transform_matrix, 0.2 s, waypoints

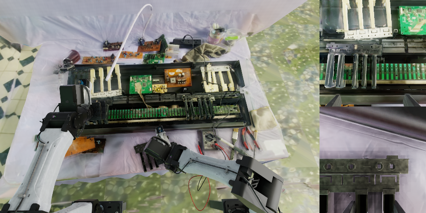R 247 28 18, 40 11 -91, 28 -96 1, 44. L 381 308 192, 58 1 -81, 3 -100 1, 77. Camera 58 43 842, 44 0 -90, -2 -100 -1
right matrix: 0.873 0.283 0.397 0.247 0.262 -0.959 0.108 0.028 0.411 0.010 -0.911 0.018; gripper: 0.044
left matrix: 0.814 0.027 0.580 0.381 0.028 -1.000 0.007 0.308 0.580 0.010 -0.815 0.192; gripper: 0.077

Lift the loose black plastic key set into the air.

right matrix: 0.873 0.283 0.396 0.246 0.259 -0.959 0.113 0.027 0.412 0.005 -0.911 0.020; gripper: 0.024
left matrix: 0.815 0.027 0.578 0.381 0.027 -1.000 0.007 0.308 0.578 0.010 -0.816 0.192
